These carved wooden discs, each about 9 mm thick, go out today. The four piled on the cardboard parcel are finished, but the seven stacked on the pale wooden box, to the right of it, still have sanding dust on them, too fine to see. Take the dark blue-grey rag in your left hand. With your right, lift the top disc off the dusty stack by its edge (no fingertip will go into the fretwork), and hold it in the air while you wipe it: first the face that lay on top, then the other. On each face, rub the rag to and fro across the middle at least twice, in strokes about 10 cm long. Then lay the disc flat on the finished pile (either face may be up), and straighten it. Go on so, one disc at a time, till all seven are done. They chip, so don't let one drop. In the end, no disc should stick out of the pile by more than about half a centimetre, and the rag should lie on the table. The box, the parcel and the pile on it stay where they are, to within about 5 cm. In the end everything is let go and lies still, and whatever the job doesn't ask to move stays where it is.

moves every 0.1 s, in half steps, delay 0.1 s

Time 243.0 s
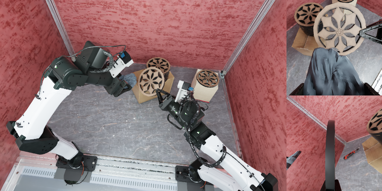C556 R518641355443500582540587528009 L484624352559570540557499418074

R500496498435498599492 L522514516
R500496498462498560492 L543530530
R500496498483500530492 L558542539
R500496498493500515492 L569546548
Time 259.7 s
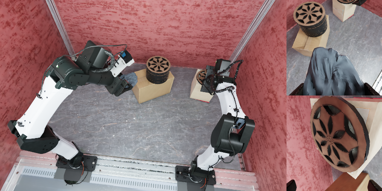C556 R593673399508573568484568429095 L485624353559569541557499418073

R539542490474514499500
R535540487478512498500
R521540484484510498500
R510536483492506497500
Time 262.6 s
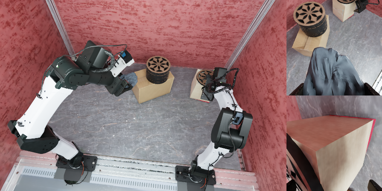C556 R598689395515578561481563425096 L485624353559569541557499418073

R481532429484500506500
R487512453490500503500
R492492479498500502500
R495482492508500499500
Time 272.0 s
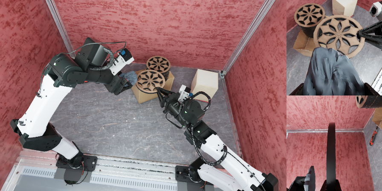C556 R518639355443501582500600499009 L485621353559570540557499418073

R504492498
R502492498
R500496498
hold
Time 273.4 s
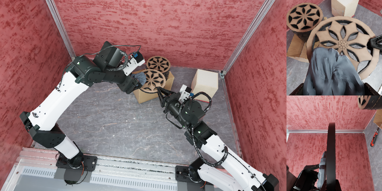C556 R518638355444500583500600501009 L497633362559570539556499417073

L558542539
L513536505
R498496500 L467538475
R498494498 L435538450496496504490
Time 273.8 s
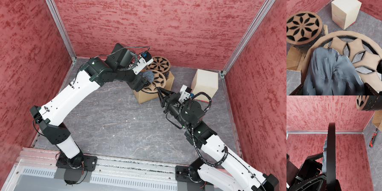C556 R518640355444502583502600498009 L503637366562567541556500417073

R500486500504498504492 L463524469495496507490
R504484502505500506492 L508520499493496509490
R502488502 L549524531493496509490
R500496500 L565532546491496511490
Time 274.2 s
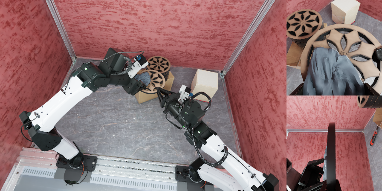C556 R518638355443500582500600500009 L502635366563565543556500417073

L566534542491496511490
L564534540489496511490
L562536536489496511490
L560538536489496513490
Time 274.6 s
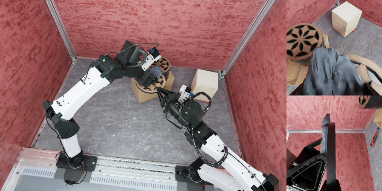C556 R518638355443500582500600500009 L515635375564564543555500417073

L560538534489496513490
L512540501489496513490
L461544466489494513490
L420540439487494515490
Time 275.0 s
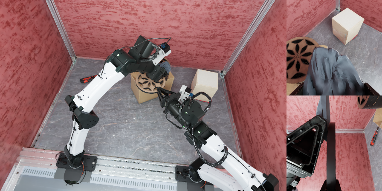C556 R517640355442503581500600496009 L522638380563565543556500417073

R504482502508502501492 L407520429491496511490
R506476501510506501492 L407516433493498509490
R506482501508506501492 L413526436495498509490
R506486503506506499492 L414530438493498511490
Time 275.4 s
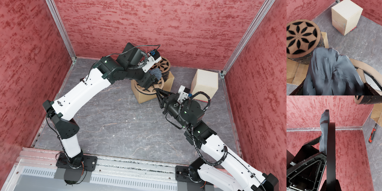C556 R517639355441502581500600498009 L510637370563565543557499418073

R508488503504506502492 L412532440493498511490
R506490501 L410536440491500513490
R504492500 L457534470491500513490
R504494500 L506532501491500515490
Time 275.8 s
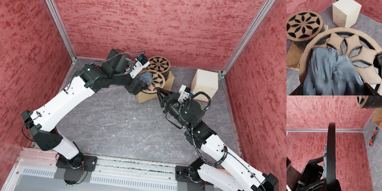C556 R518638355444500583500600501009 L499635363564563544557500418073

L545532528489502515490
R496504498 L562538540489500515490
R491504495498492500492 L564540540489500515490
R489504495498492500492 L561540532489500515490
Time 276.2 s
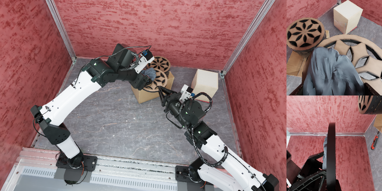C556 R519637356447499585500600501009 L509634371563563544557500418073

R489504493498492500492 L563540532487498513490
R489504495498492500492 L563542532487498513490
R494504497 L562542534487498513490
R496506498 L512546499487498513490
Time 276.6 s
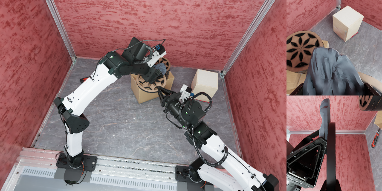C556 R518637355444499583499600501009 L521634380564563544556501417073

R498506500 L460548464487496515490
L421544435485496515490
R504488504506504499492 L409524426491498511490
R511484507508508499492 L409524430491498511490
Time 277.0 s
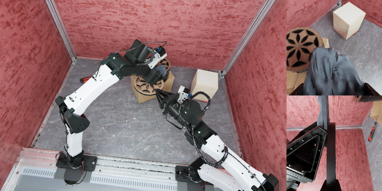C556 R516639354440502580499600497009 L516637375562565543557500418073

R511490509506510499492 L411532434493500511490
R511494507504508500492 L413534436491500513490
R509496507502508500492 L410534436491500513490
R507496505 L410534436489500515490
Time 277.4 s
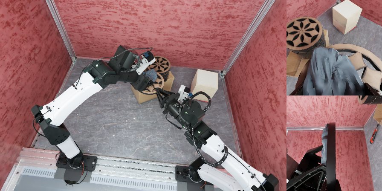C556 R517638354441500581500600500009 L504635366564563544557500418073

R504500504 L411500436489502515490
L416464438487500515490
R498508500 L411438434487500515490
R494520499492496497492 L405424427489502513490
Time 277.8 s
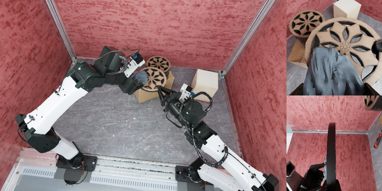C556 R519632355445493583497600507009 L493626359562564545558500418073

R492542499485494493492 L430464444489502513490
R490552499483494490492 L456508462485502515490
R490550499483494490492 L480542478483502516490
R492548501485496489492 L489536487487502513490
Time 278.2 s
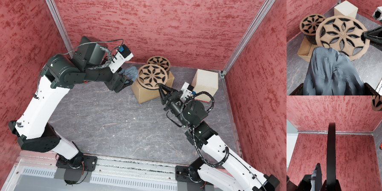C556 R519632355445493583496600506009 L485619354561566544558500418073

R492542501487496491492 L493524491493502507490
R494532501491498493492 L495520492495502507490
R496524500494498497492 L497516494494500505490
R498518502 L495506494
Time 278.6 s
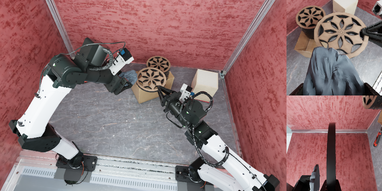C556 R518636355444498582499600501009 L484621353560569541557500418073

R498510502 L498502496
hold
hold
R502496500
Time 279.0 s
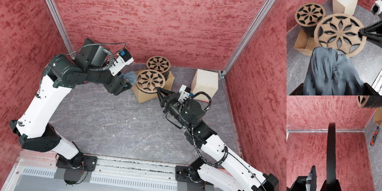C556 R518638355443500582500600499009 L484622353559570541557500418073

R502496500
R502496500
R502494500
R502494500
R502494500
R502494500
R502494500
R502494500
R500494500
R500494500
R500496498
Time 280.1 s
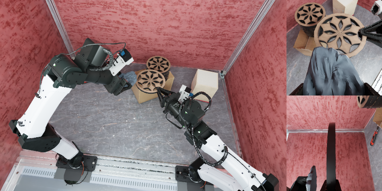C556 R518638355443500582499600500009 L484622353559570541557499418073

hold
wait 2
R500500498526500461492
R500500500551502425492
R500500500572502393492
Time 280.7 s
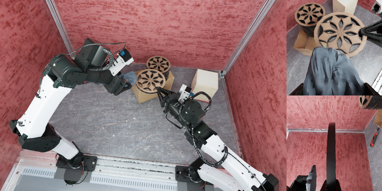C556 R518638355443499582510599508009 L484622352559570541557499418073

R500500500584504375492
R500500500590504367492
R500500500591504363492
R498500500593504362492
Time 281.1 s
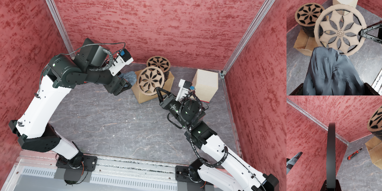C556 R518638355443499582561567543009 L484622352559569541557499418073

R500500500593504360492
R500500500593504360492
R500500500593504360492
R500500500593504360492
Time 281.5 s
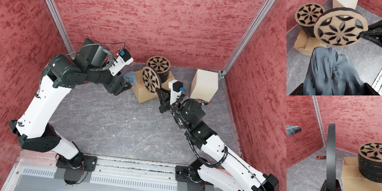C556 R518638355443499582582495557009 L484622352559569541557499418073

R500500500593504360492
R500500500593504360492
R500500500593504362492
R500500502593504362492
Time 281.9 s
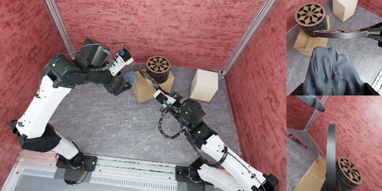C556 R518638355443499582555425537009 L484622352559569541557499418073

R500500500593504362492
R500500500567502399492 L522516516
R498500500542502438492 L543532530
R498500500521500468492 L556540541
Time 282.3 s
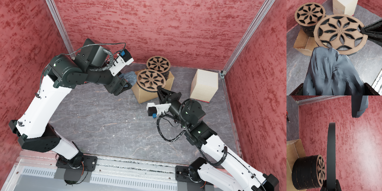C556 R518637355443499582508400504009 L485624353559570540557499418073

R498500500510500483492 L569540548
R500500500505500491492 L580542555
L582546556
L582550558
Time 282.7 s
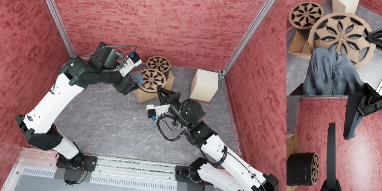C556 R518637355443499582501400499009 L494631359559571540557499418073

L580550557
L567540548
L521536514
R500496500 L476536484
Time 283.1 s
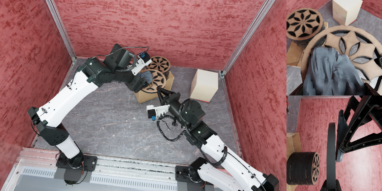C556 R519639355443501582499400500009 L503635366561568542557500418073

R500492500 L444536461
R500480500505500506492 L474520480
R502476500507502505492 L519512510497502506490
R502480500505502506492 L560516542495502507490
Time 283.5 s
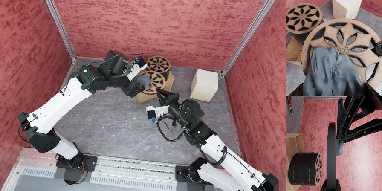C556 R518639355442501582499400500009 L499636362561566543557500418073

R502488500 L578522555495500507490
R502490502 L577526553493500509490
R500490500 L575526547493500509490
R500490498 L575526545493500509490
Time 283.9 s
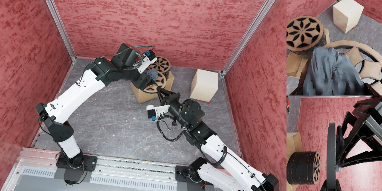C556 R519639356444500583500400500009 L511636372562566543557500418073

R498492498 L572530543493500509490
R498494498 L570532543493500511490
R500496498 L521534510491500511490
L469540475491500511490
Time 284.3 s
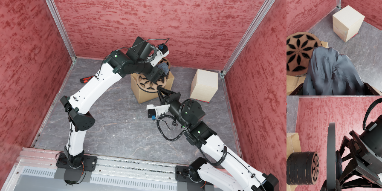C556 R519638356444499583501400500009 L523635381563564544557500418073

L429542447489500513490
R502484502506502501492 L413524436493500511490
R511478507510506501492 L413518436495502511490
R511482507508506501492 L422524443495504509490
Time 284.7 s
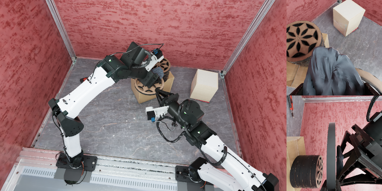C556 R517640354441502581499400502009 L512637371562566543558499419073

R509486505504506502492 L423530447495504511490
R506490503 L421536447493504513490
R504494502 L421538447493504513490
R502494502 L470534479491504515490
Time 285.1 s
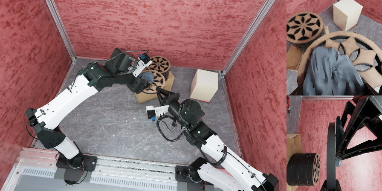C556 R518639355443500582499400500009 L500636364563564545559499419073

R500494500 L517530510491504515490
L556530537491504515490
R494506497 L571538547489504515490
R489510493496492500492 L573542547489504515490
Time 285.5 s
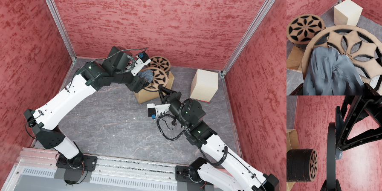C556 R521637357448499586500400498009 L505634368563564545559500419073

R483508490498488500492 L574542543489504515490
R481508488498486500492 L578544541489504513490
R485508489498490500492 L576544539489504513490
R489508493498494498492 L572546539489502513490
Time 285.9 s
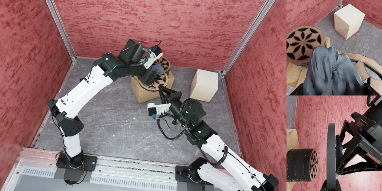C556 R520637356445498584501400499009 L517634377563563545558500419073

R496510496 L523548506489502515490
R500510502 L471552471487502515490
R504508504 L430548444487500515490
R509494507506506499492 L415530436491502513490
